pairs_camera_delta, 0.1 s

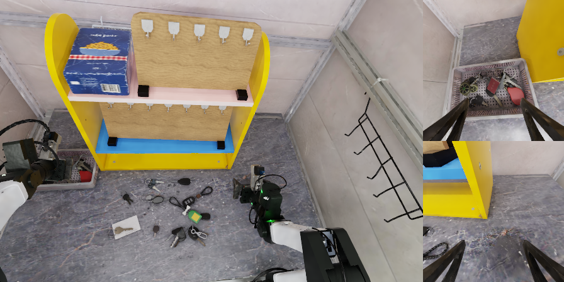R 134 153 890, -25 -46 85, 96 -3 26, 93. L -515 73 768, -21 -12 97, 96 14 23, 80. Camera 861, 14 -57 -81

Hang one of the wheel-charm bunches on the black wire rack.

R: position x=+0 y=+0 z=+0 | L: position x=-8 y=+0 z=+18 rotation rx=-18.4 ry=+9.1 rz=+8.9 grip=-19
